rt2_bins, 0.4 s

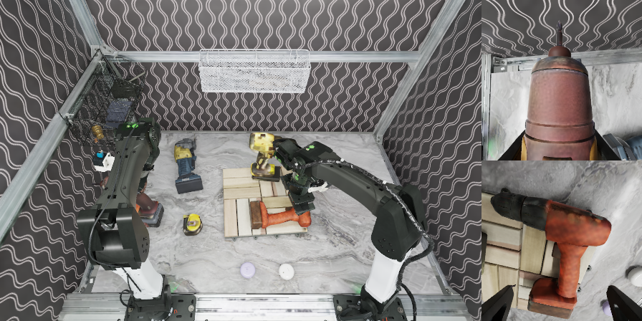R 298 -103 136, 7 -1 -100, -96 -28 -6, 90. L 293 411 230, -1 55 -84, 100 -5 -4, 51. Camera -134 75 876, 63 0 -78, 0 -100 0

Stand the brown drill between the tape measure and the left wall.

0 127 134 127 131 132 123 0 127 127 106 128 129 128 228
